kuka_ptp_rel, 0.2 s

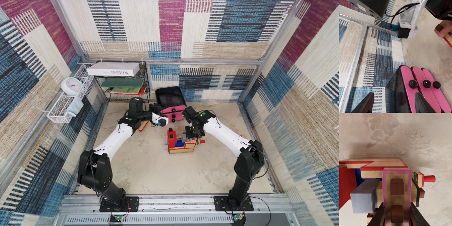R joints 36 105 96 -69 7 30, 332 -100 147, 22 1 -98, 8 -100 1, 31. L joints -16 92 74 -6 44 89, 413 62 276, 44 -85 -28, -42 9 -90, 53. Camera -105 47 911, 63 -1 -78, -1 -100 1

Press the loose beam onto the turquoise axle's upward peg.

R: PTP_REL {A1 -0.14, A2 0.50, A3 -1.61, A4 0.42, A5 -0.76, A6 -0.09}
R: GRIP(0.0)
L: GRIP(53.8)
